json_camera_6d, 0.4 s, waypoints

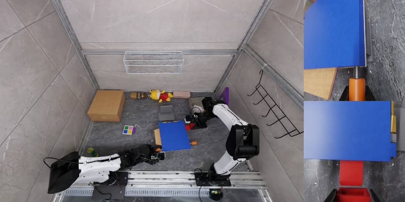R 276 172 853, -48 59 65, -12 -77 62, 40. L 28 309 784, 66 0 75, 8 99 -8, 18. Camera 892, 0 -65 -76
{"right": {"position": [0.276, 0.172, 0.853], "rotation": [-0.870, -0.217, -0.443, -0.123, -0.774, 0.621], "gripper": 0.040}, "left": {"position": [0.028, 0.309, 0.784], "rotation": [0.746, -0.109, -0.657, 0.079, 0.994, -0.076], "gripper": 0.018}}

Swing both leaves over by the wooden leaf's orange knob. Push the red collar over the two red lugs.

{"right": {"position": [0.274, 0.175, 0.852], "rotation": [-0.870, -0.227, -0.439, -0.117, -0.768, 0.629], "gripper": 0.000}, "left": {"position": [0.028, 0.307, 0.785], "rotation": [0.751, -0.109, -0.652, 0.087, 0.994, -0.066], "gripper": 0.000}}
